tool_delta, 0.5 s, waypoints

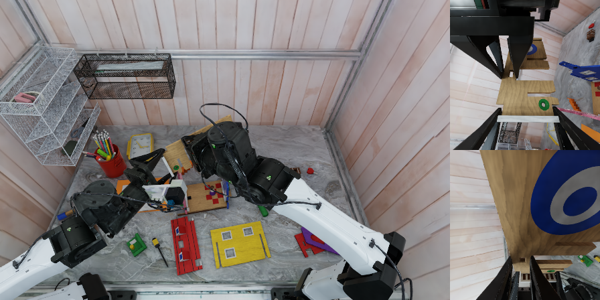R -90 464 403, -65 32 69, 25 95 -20, 25. L -149 506 369, 52 4 86, 26 95 -20, 76. Camera 877, 0 77 64, 100 0 0

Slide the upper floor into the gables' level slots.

R500500500500500500517 L500500500500500500480
